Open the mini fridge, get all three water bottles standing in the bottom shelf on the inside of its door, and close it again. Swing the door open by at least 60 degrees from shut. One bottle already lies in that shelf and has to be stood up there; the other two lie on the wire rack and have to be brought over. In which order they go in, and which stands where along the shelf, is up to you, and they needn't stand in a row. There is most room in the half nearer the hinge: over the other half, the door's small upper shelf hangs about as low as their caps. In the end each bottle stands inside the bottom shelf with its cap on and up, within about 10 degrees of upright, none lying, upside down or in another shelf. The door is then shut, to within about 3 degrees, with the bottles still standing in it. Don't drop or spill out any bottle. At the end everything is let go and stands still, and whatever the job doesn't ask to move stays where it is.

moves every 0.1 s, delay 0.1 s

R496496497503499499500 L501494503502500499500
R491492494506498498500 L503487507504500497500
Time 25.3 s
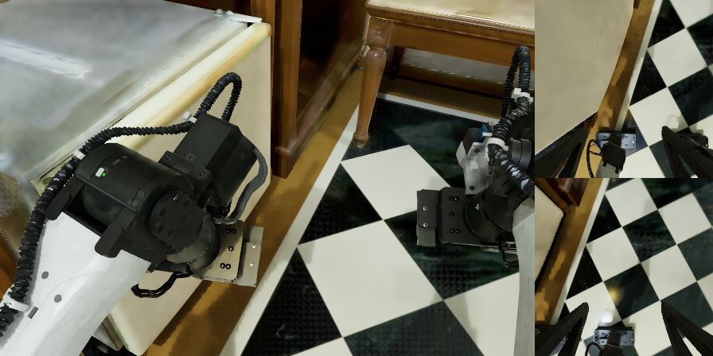C543 R564607337508587549599499486094 L482607327504589545599503485094

R480482483515496496500 L507469516510499493500
R469470474524495495500 L511451525516499489500
R462461461535493496500 L514435534521499485500
R461456454542493497500 L516429538523499484500
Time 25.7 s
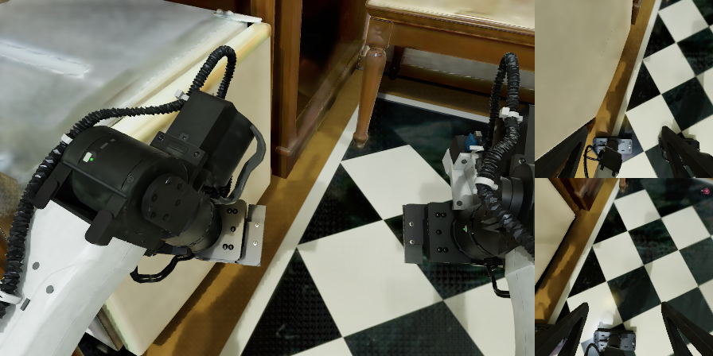C543 R556604331506580560600497493094 L484599331509585552599497487094

R467461451545493501500 L518426540524500483500
R472464452545492504500 L520425540525500483500
R482470461540494507500 L518425539525500483500
R484474470535492509500 L516426539525500483500
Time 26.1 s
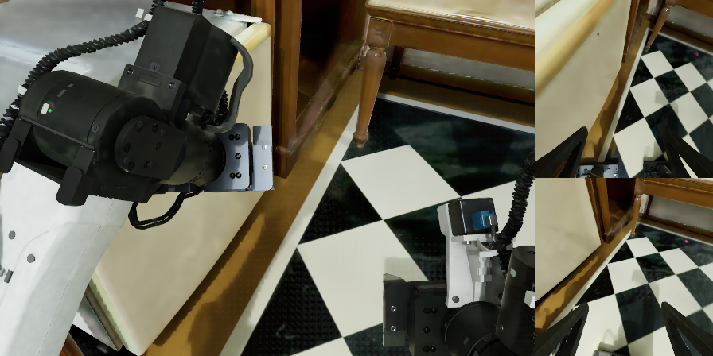C543 R544596312502546589600495501094 L489578343520568570598484488094

R488478481527492509500 L500438539521500486500
R497479488521497508500 L486450540517501489500
R507480496514505507500 L473467537512502493500
R507484500510505505500 L470478533509506496500
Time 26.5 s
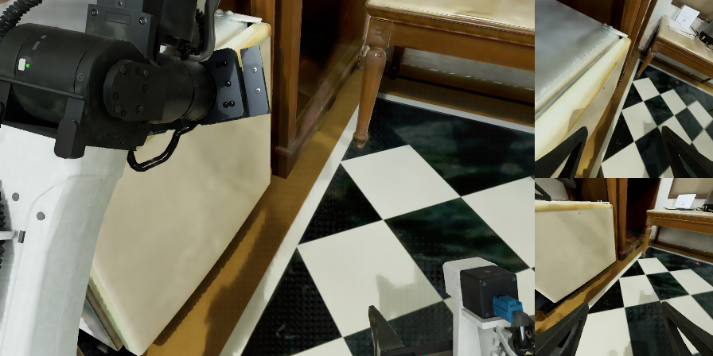C543 R538593304487524596599499514094 L486563356523553582596472491094

R505486501508504504500 L481485523507509498500
R505488500507504503500 L491485516507510499500
R504488499506503503500 L503484508507510500500
R504488499506503503500 L507484503507508500500
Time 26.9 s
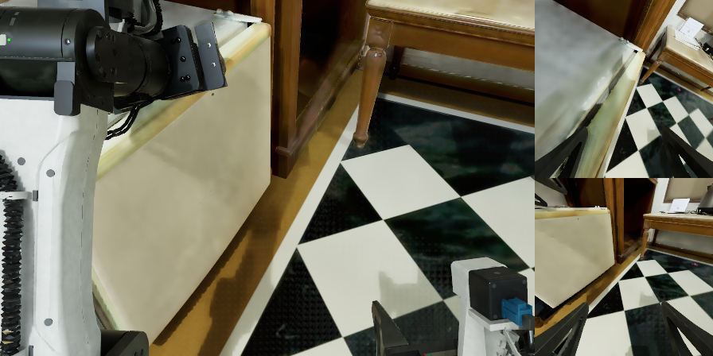C543 R539592305489521597599500512094 L476562365524551582595470491094

R503490499505502502500 L506486500506506500500
R502493499504502501500 L504489500505504500500
R501497500 L503489500505504500500
L502489501505503501500
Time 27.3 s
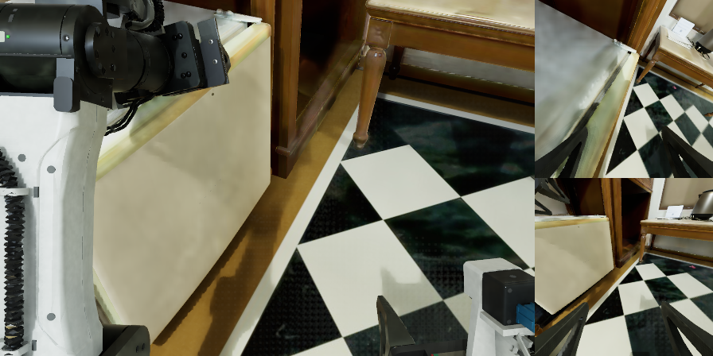C543 R540589304491516598600501509094 L477561365528550582594469487094

R498501500 L502490501504502501500
R497502500 L502493502503502500500
R498501500 L501497502
R498501500 L501500502
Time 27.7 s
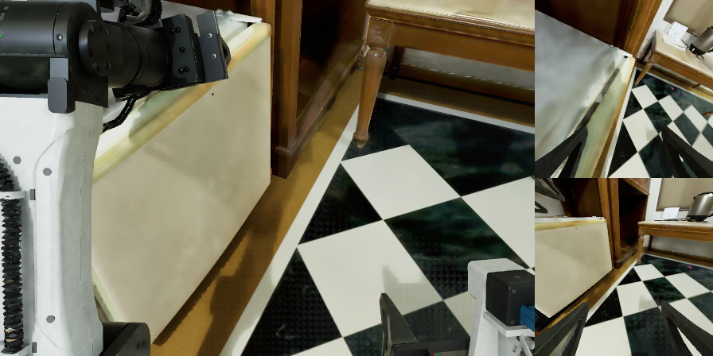C543 R540589304492515599600501508094 L477558364530547583594470483094

R498501500 L500501502
hold
hold
R498501500
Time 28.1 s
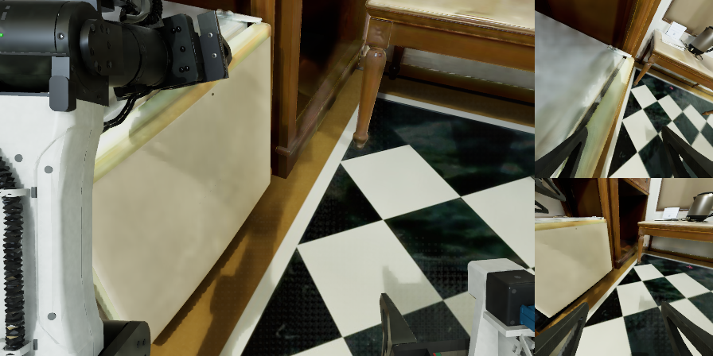C543 R540589304492515599600501508094 L478558365530547583594470483094

hold
hold
hold
hold
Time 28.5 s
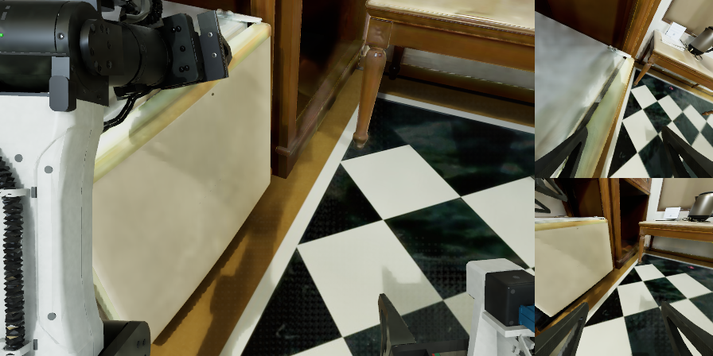C543 R540589304491515598600501509094 L478558365530547583594470483094

hold
hold
hold
hold
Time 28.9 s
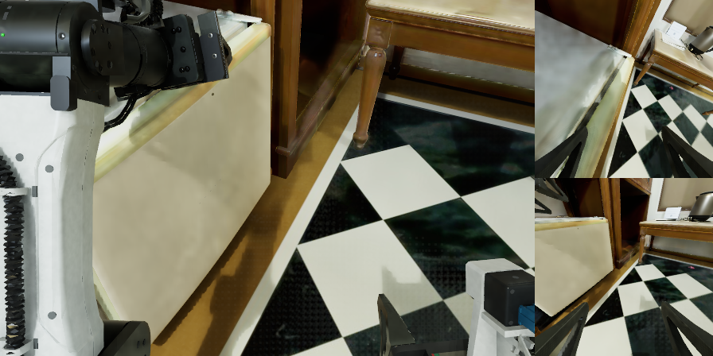C543 R540589304491515598600501509094 L478559365530547583594470483094

hold
L499507499498499501500
L499515500496499502500
L499523499493499503500
L499523497493499504500
L498523495493499505500
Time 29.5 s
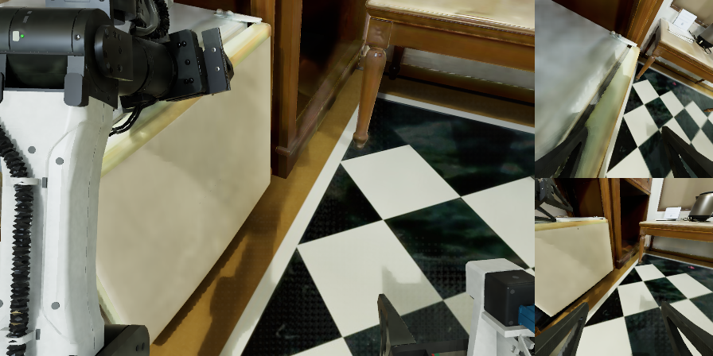C543 R540589304491515598600501509094 L478565367530553579594469485094

L498533495489499505500
L501532494488499505500
L503531492487498504500
L507531491486498503500
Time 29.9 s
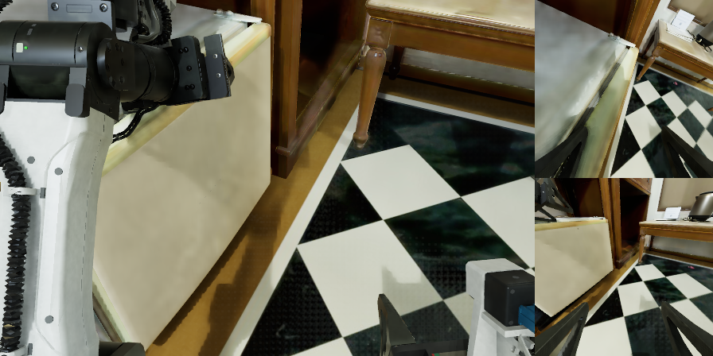C543 R540589304491515598600501509094 L478566367529551581595473483094

L510530488486499502500
L515530486486500501500
L518529484485501500500
L521529483485501499500
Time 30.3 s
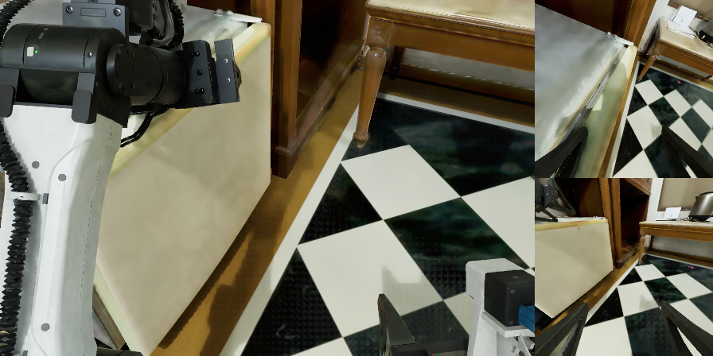C543 R540589304491515598600501509094 L481566366528551581595476482094

L522529483485500499500
L522529483485500499500
L523529483485499499500
L521529485485499500500
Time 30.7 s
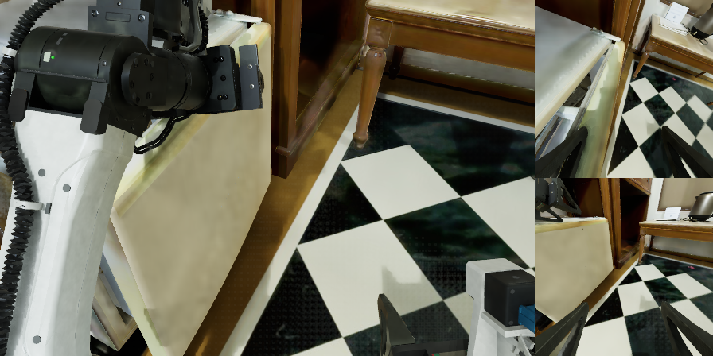C543 R540589304491515598600501509094 L488566362532551580594475478094

L517530487485498501500
L511530489485497501500
L506530491485496502500
L500514492491495501500
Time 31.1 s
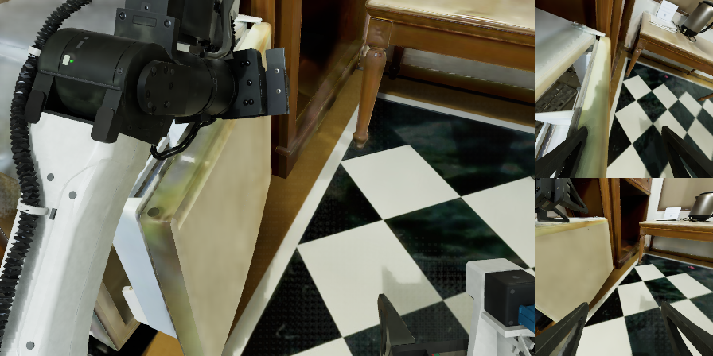C543 R540589304491515598600501509094 L496565360537551578593473474094

L496498492496495500500
L491490492498495499500
L488483493502496498500
L479488497500494494500
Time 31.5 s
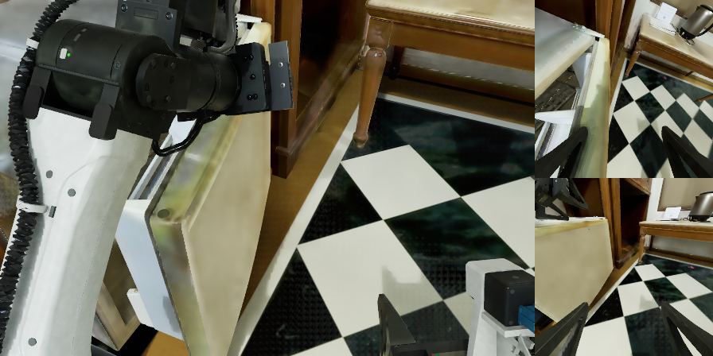C543 R540589304491515598600501509094 L496562359537550579592471475094

L472496501496492490500
L479500500495494491500
L494500495496498494500
L504501493497501496500
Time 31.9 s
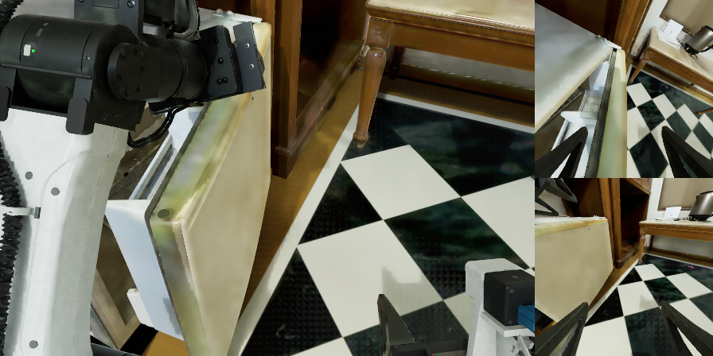C543 R540589304491516598600501509094 L488560361532547582592465484094

L504502493497501498500
L504502494497501498500
L504502494497501499500
L503502495497501499500
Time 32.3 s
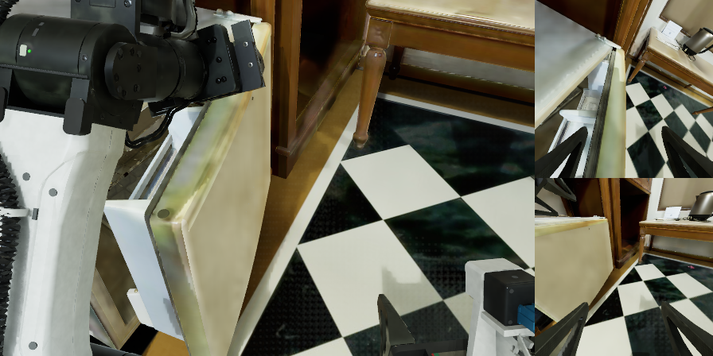C543 R540589304491516598600501509094 L488560360533548581592463484094

L502503497
L501504500
L500503501
hold
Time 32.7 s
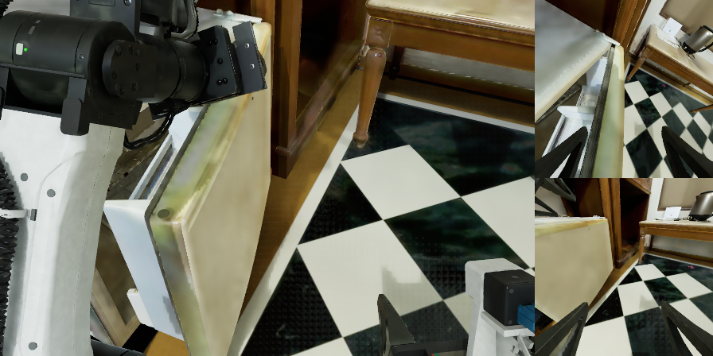C543 R540589304491516598600501509094 L488560359534549580591462484094

hold
L500498500
L500498500
hold
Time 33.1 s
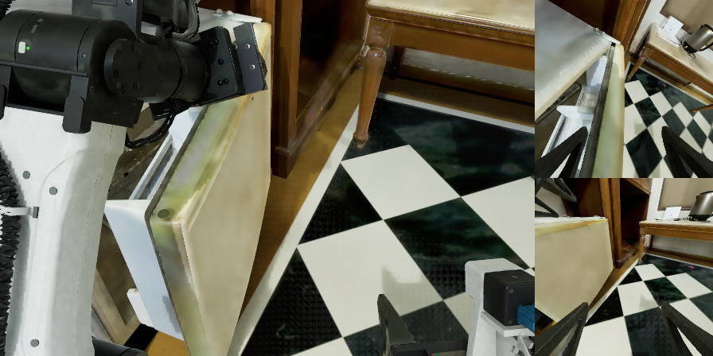C543 R540589304491516598600501509094 L489560359534550580591462485094

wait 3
L496503502498498497500
L493507504496497495500
L491516506492495493500
L491526508489494492500
L494529507489494493500
L496525503493495493500
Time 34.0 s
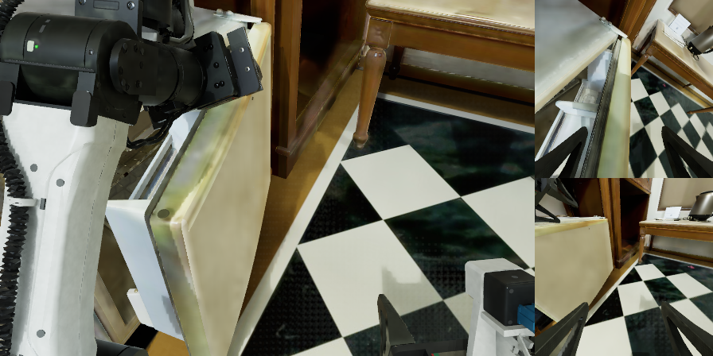C543 R540589304491516598600501509094 L487566361534555576590457492094

L506508498499496495500
L515495494504498496500
L523486493507499496500
L525490493506498497500
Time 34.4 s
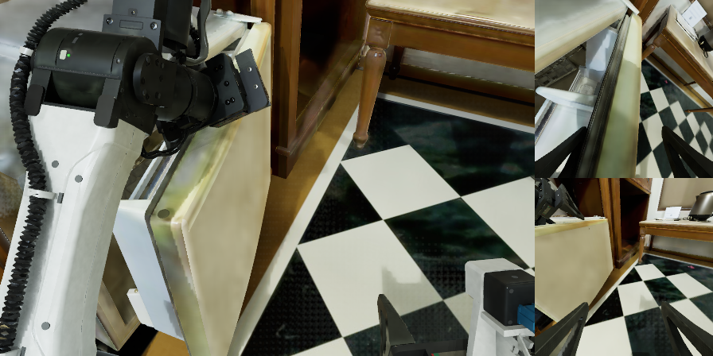C543 R540589304491516598600501509094 L490573361534560572588453497094

L533489493506500495500
L537490494507499493500
L540490498507498492500
L541490501507497492500
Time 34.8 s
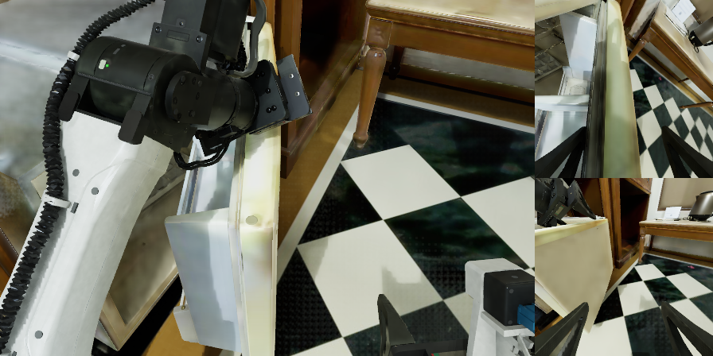C543 R540589304491516598600501509094 L504572357540558571587451492094

L541490507507496492500
L541492514507495492500
L541496522506495493500
L544497526506496493500
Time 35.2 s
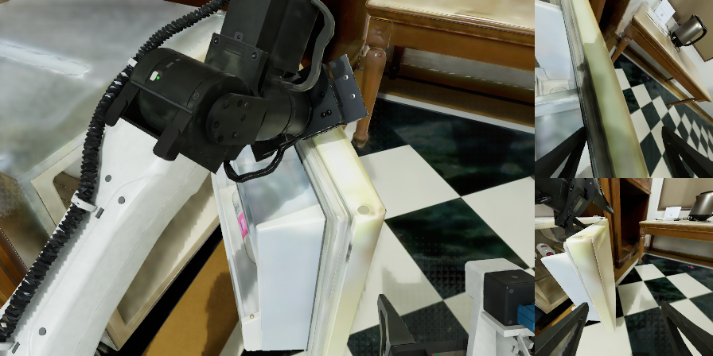C543 R540589304491516598600501509094 L519570355547551572582444486094

L544495528507497494500
L543491529508498494500
L538486529509499493500
L534483528510499493500
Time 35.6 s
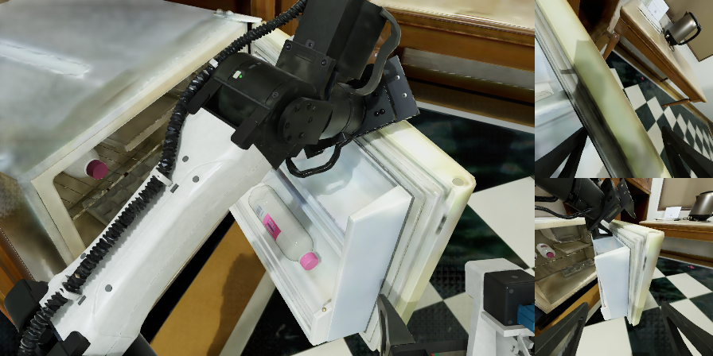C543 R540589304491516598600501509094 L535572360550548571580442483094

L530483528510499494500
L528483526510500494500
L525485526510500495500
L523485525510501495500
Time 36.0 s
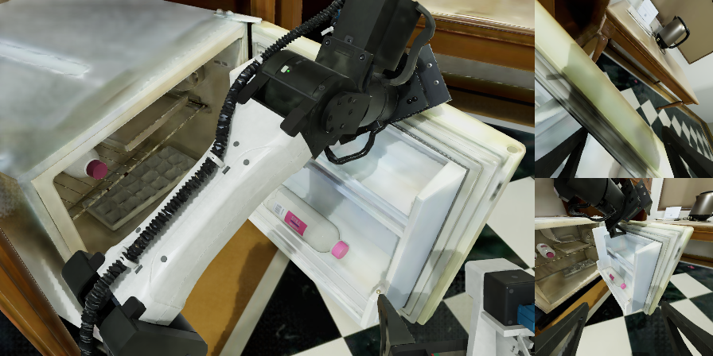C543 R540589304491516598600501509094 L545571367554543572576439479094

L521486524510501495500
L519487522510502495500
L517488521510502496500
L515488519510502496500
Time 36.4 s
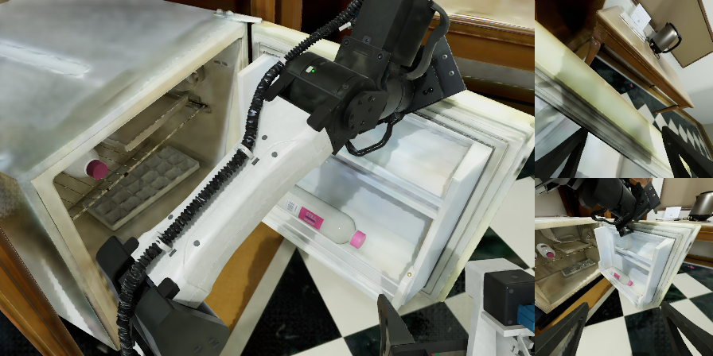C543 R540589304491516598600501509094 L553571373557536574573437475094

L513489518509502496500
L511490516509502496500
L509491514507501497500
L507494514506501498500
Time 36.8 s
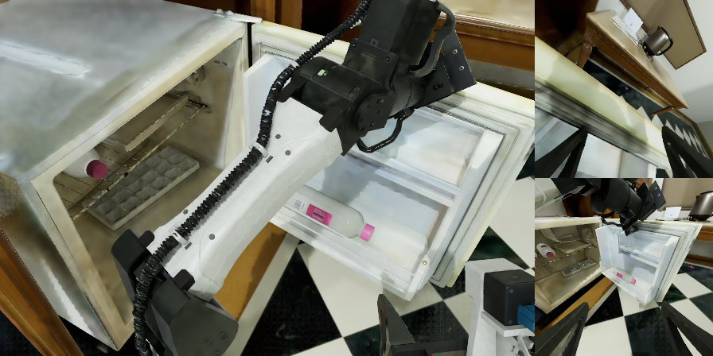C543 R540589304491516598600501509094 L556569375560531574570435470094

L505497512505500500500
L503497511504500500500
L495496500504500502500
L489496489503501505500
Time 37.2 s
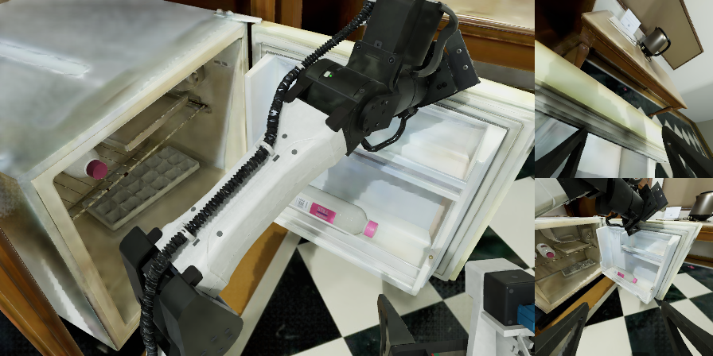C543 R540589304491516598600501509094 L558570377560530574570435469094

L480501470508503511500
L469502453513505515500
L467498447518506517500
L470487453524507515500
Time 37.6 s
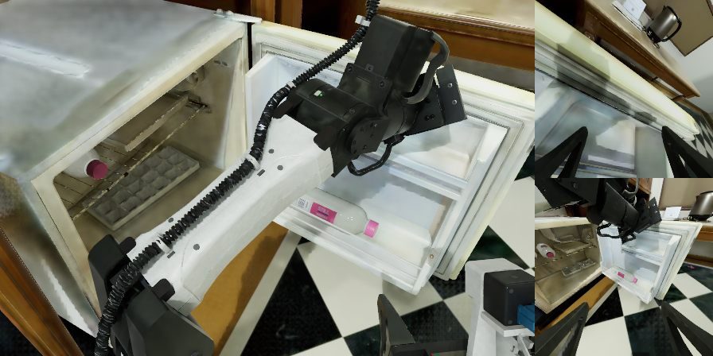C543 R540589304491516598600501509094 L553578367560539570576446465094

L480483476521503510500
L487489495515499507500
L493491506510497503500
L494495506506496502500
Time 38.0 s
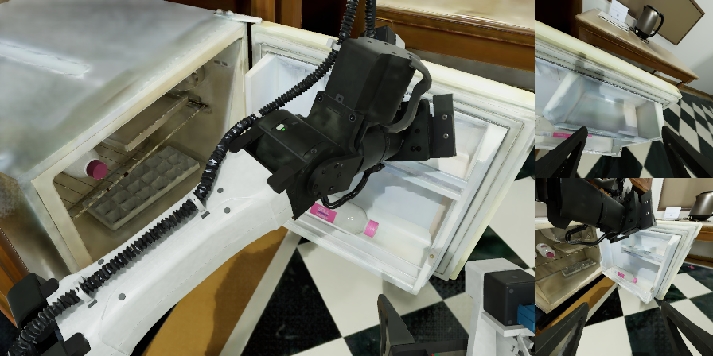C543 R540589304491516598600501509094 L547575357562533571577458452094

L495497505505497502500
L494496505505497501500
L495497504504497501500
L496497502502498500500
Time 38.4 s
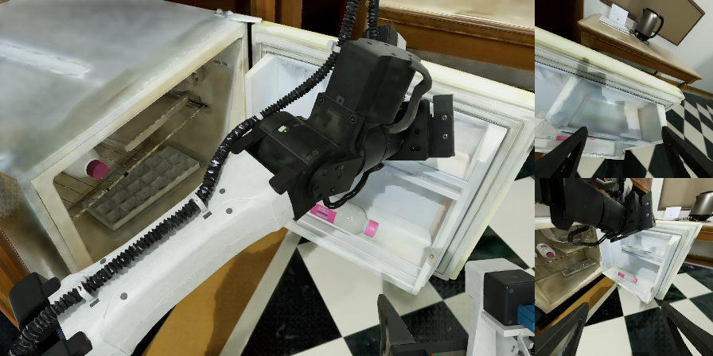C543 R540589304491516598600501509094 L547576359560532573579462452094

L496494500
L497494499
L497495499
L498496499
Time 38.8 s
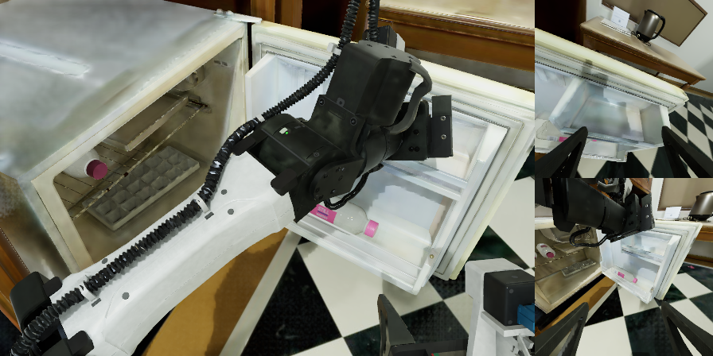C543 R540589304491516598600501509094 L547576359560531574579462452094

L498496499
L499498499
hold
hold
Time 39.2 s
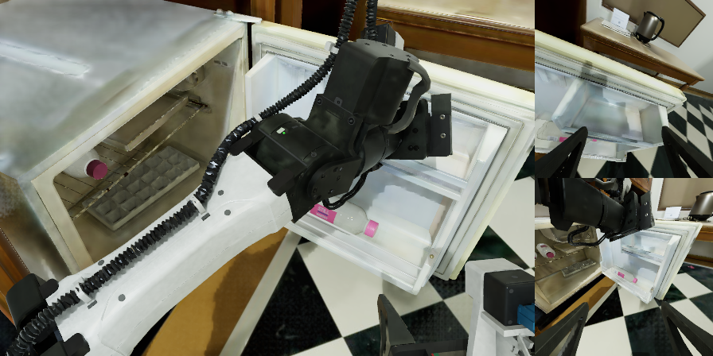C543 R540589304491516598600501509094 L546575359560530574579462452094

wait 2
R503501506500502500500 L497502498502502504500
R505502513500504500500 L493505496504503508500
R512508531500510500500 L481515492510507520494
R518512548500516500500 L471527490515511532494
R525520563502524500491 L460537488521515544490
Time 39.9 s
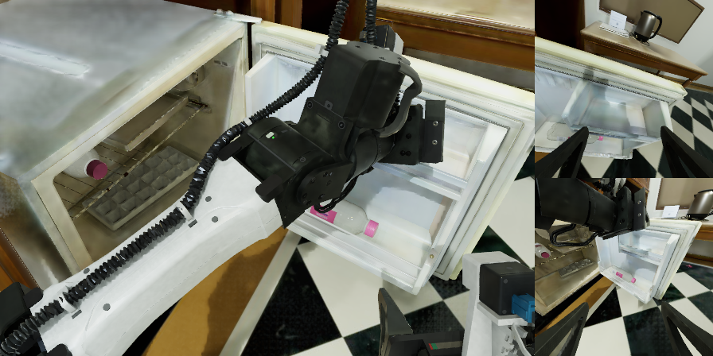C543 R542592310497519598600500503094 L541577357558531575581477446089

R529521568505529500491 L456541486525519552493
R533526563510536500489 L457546485526522557491
R538528556514541501493 L459549487525524560494
R536530539517542501491 L466556496521528560495
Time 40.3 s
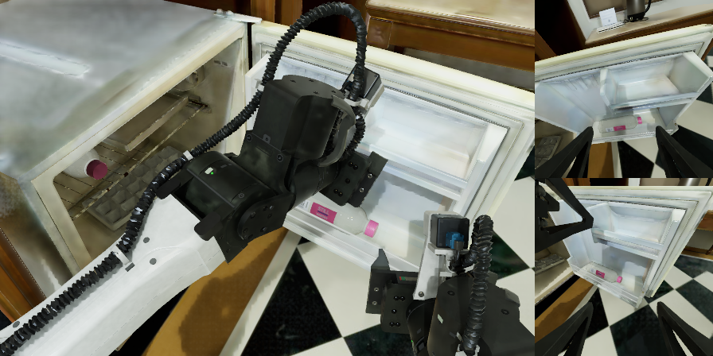C543 R547607330518525595598494483081 L525585354554536576573525437078

R536530525520543502494 L471562504517531560500
R535518518521537503494 L478569515511534559500
R535508517520532504500 L484573519507537558500
R532492521519522505500 L490575523503539555500
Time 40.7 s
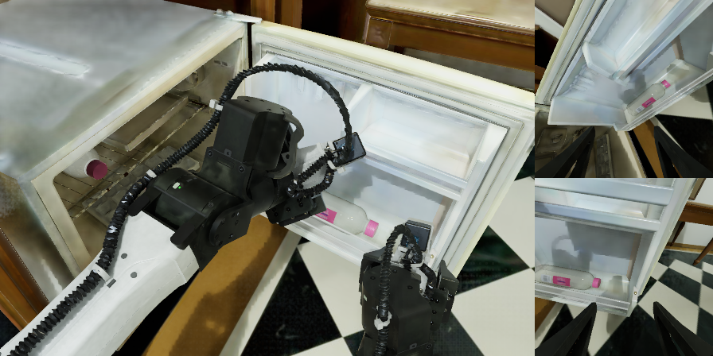C543 R555623341550519585587489452073 L512597359547548574532569435075

R531487525517515506500 L491579524500539554500
R529487527514508505500 L500570525495533544500
R524487530512502504500 L508557525491527535500
R515485527511498503500 L518541528487519524500
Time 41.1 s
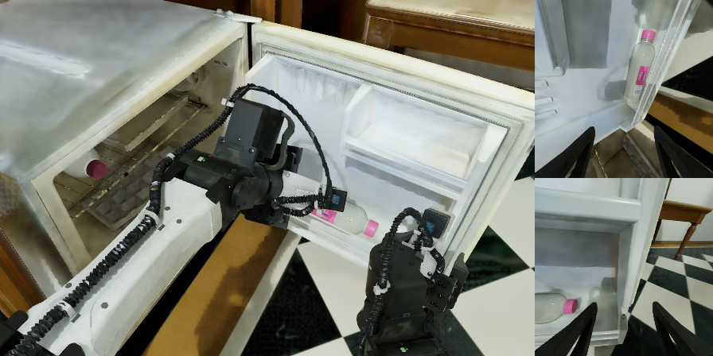C543 R567626349565515574576493435072 L508615370539567563475573437075

R508482524510496502500 L522533529484512517500
R500480516510495501500 L523533527481507514500
R497481510508496500500 L521537524479504513500
R496484506507496500500 L516538513480503512500
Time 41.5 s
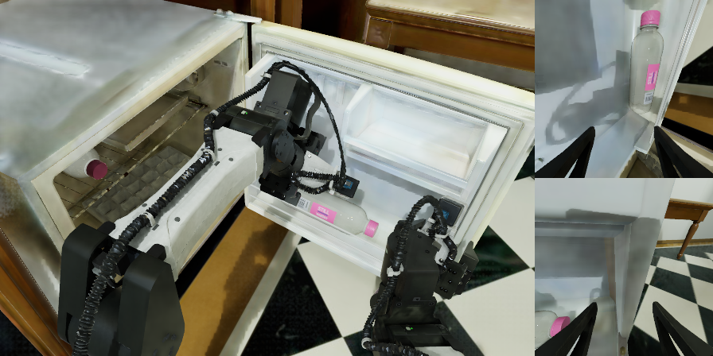C543 R572626354565513575576497435072 L518620387534578553456563436075

R497486504506497500500 L510537504481502511500
R497487504505498500460 L501532493483501509500
R498488503505498500460 L499526490487500507500
R498490503504499500460 L498524489489500506500
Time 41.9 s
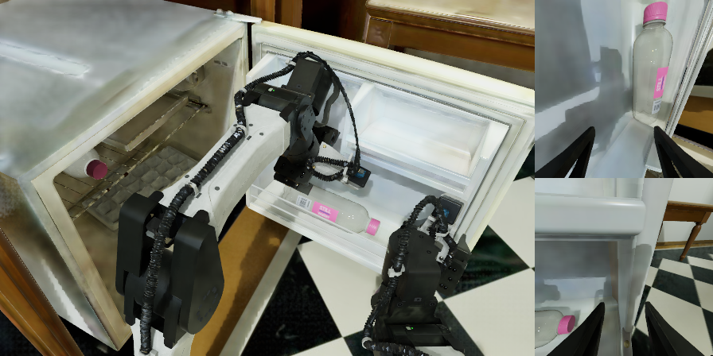C543 R571624355564511576577499436033 L521623390530583547452555432075

R499493502503499500468 L498524489490500505500
R497495502502498500478 L499523490490500504500
R494495503502497500487 L499523491491500504500
R494495503502497501487 L500521492491500504500
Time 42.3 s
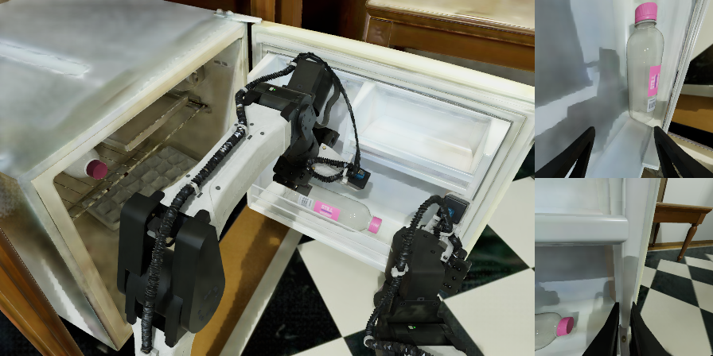C543 R573624355565510575575499434014 L520624389529585545451553431075

R494495503502497500487 L500516494493500503500
R494495503502497500490 L499508496496499502500
R494495503502497500490 L499501498
R494495503502497500490 L499497499
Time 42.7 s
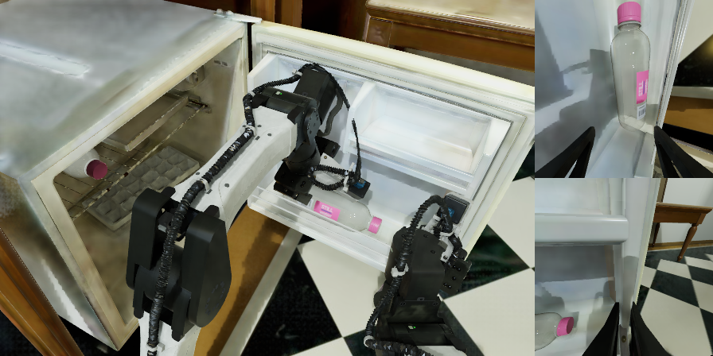C543 R573624355565510575575499434014 L520629388526589538449546428075

R494495503502497500490 L500497500
R494495503502497500490 L500497501
R494495503502497500490 L500497501
R494495503502497500490 L500497500
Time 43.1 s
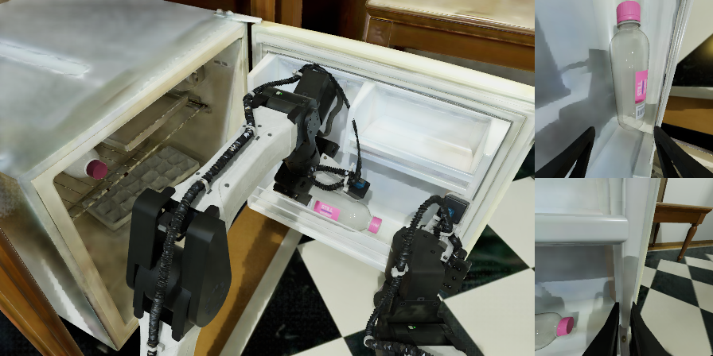C543 R573624355565510575575499434015 L520629388525589538449546427075

R494495503502497500490 L500498500
R494495503502497500490 L500498500
R494495503502497500490 L500498500
R494495503502497500490 L500498500
R494495503502497500490 L500498500
R494495503502497500490
R494495503502497500490 L500498500
R494495503502497500490
R494495503502497500490
R494495503502497500490
R494495503502497500490
R494495503502497500490
R497498502501499500490 L502503500499499500500
R500500500500500500490 L504507501498498501500
L506513502496498502500
L507519504495497502500
L507526507493498503500
L506534507491498505500
